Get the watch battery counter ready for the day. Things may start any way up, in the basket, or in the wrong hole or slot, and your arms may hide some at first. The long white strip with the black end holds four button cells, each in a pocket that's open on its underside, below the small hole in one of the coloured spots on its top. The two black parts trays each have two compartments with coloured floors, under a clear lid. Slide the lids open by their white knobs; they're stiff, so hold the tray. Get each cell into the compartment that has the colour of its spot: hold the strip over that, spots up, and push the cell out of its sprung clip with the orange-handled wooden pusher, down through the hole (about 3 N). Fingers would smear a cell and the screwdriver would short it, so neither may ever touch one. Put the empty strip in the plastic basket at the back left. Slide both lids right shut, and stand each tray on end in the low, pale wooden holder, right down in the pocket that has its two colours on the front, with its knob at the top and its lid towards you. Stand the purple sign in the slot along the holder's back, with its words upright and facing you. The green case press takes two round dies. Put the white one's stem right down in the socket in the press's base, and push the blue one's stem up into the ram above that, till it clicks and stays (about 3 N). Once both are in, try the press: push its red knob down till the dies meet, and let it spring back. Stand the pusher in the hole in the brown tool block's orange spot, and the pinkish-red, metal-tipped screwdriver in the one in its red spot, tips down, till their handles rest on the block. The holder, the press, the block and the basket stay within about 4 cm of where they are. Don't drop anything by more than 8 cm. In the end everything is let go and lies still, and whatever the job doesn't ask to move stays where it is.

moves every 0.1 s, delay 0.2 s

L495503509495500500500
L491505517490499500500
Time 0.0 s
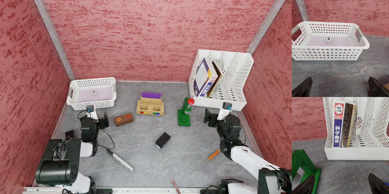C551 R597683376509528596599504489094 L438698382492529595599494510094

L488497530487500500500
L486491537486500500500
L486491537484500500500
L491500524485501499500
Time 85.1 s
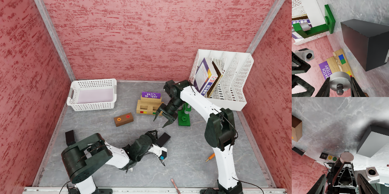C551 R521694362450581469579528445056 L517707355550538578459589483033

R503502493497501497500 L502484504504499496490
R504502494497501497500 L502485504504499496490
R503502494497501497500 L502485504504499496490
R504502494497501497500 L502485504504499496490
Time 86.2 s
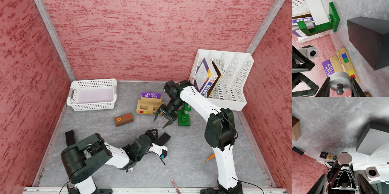C551 R521694361451581468579526444056 L518705356550535579461591485033

R502500498 L502493501
R502500499 L502493501
L502493501
L502494501
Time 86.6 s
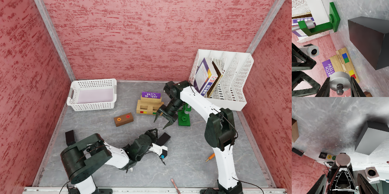C551 R521694360451581467578524443056 L518705356550535579461591485033

L502493502
L502494501
L502494501
L502494501
L501495501
R500498499 L501495501
R500498500 L502495501
R500497500 L502495501
R500497500 L501496501
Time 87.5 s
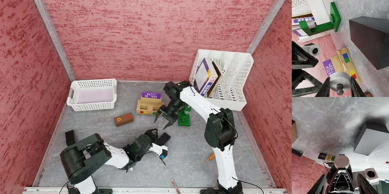C551 R522695360452581467579523443056 L518704356550534579462591485033

R500497500 L501496501
R500497500 L501495501
R500496501 L501496501
R500496501 L501496501
R499496501 L501496501
R499496501 L501496501
R495503502 L501496501
R491509503500501501500 L501496501
R490512504 L502497501
R490515502500502501500 L502498501
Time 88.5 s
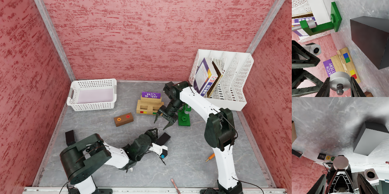C551 R521695359453581466579522443056 L518704356551534579462591485033

R491516501 L502499500
R492516500 L502499501
R493509503 L501499501
R493506503502501502500 L501499501
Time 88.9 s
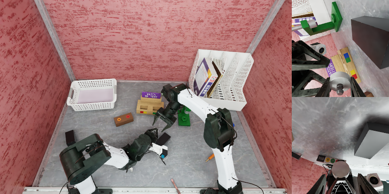C551 R520699358453581465579521442056 L518704356551533579462591485033

R494505502502501502500 L502499500
R494506499 L502499500
R494504499502500502500
R494500502503501503500
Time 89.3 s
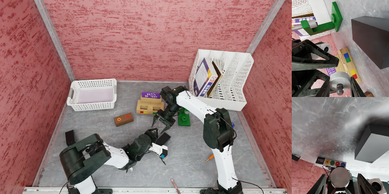C551 R519702357454581465578520441056 L518704356551533579462592486033

R495495504504501503500
R496493505504501503500
R496491505504500504500
R496491505504500503500
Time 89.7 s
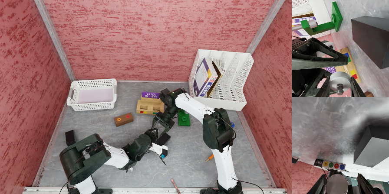C551 R518705356454581465578519441056 L518703356551533579462592486033

R496492504503500503500
R497492504503500503500
R497492504503500503500
R497492504503500503500
R497492504503500503500
R497492504503500503500
R497492504503500503500
R497494503502500502500
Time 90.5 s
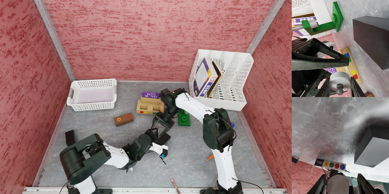C551 R518705356453581465578520441056 L518703356551533580463592486033

R498496502
R498498502
R498498502
R498498502
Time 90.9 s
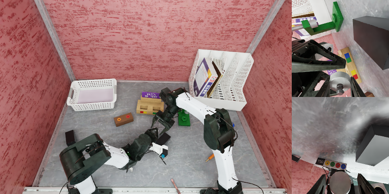C551 R518703357453582467578521441056 L518703356551533580463592486033

R498498502
R498498501
R498498501
R498498501
R498498501
R498498502
R498498502
R498498501
hold
R499500500500500501460
R499500500500500501460
R499500500500500501463
